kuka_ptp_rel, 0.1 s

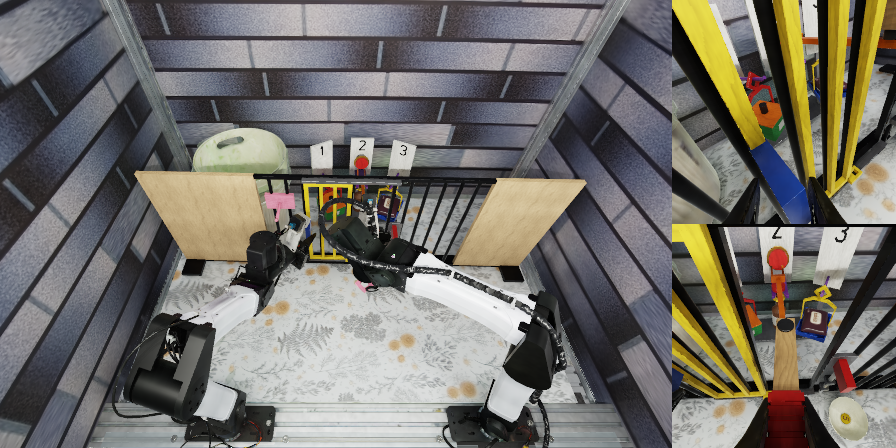R joints 56 101 96 -40 51 37, 364 -9 276, 88 -7 -47, -7 -100 2, 23. L joints -16 83 40 30 16 14, 412 139 199, 83 -52 -21, -55 -81 -19, 34. Camera -128 70 886, 64 -1 -77, 0 -100 1

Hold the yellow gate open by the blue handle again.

R: PTP_REL {A1 0.00, A2 0.58, A3 0.66, A4 -0.14, A5 0.08, A6 0.12}
R: GRIP(0.0)
L: GRIP(33.5)
